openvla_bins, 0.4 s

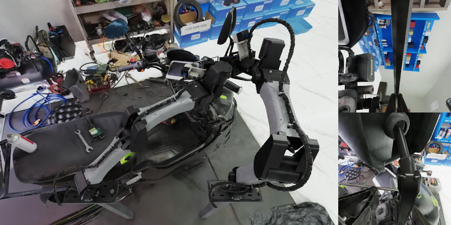R 225 -214 750, -48 -48 74, 86 -42 29, 50. L 164 -212 798, 4 -76 65, -3 -65 -76, 4. Camera 950, -1 -55 -83

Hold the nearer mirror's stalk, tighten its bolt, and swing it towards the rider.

128 128 130 127 129 129 0 131 130 124 125 137 127 0
